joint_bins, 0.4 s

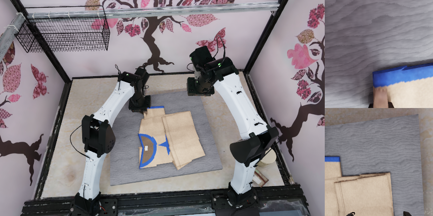R joints 22 110 127 -86 1 22, 387 -153 282, 36 12 -93, 1 -99 -13, 45. L joints -25 134 131 -83 9 -21, 406 71 119, -1 -17 -98, -8 -98 17, 12. Camera -97 3 922, 54 -2 -84, -6 -100 -1

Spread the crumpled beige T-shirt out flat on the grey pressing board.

128 128 128 128 128 128 124 123 129 129 129 127 118 0
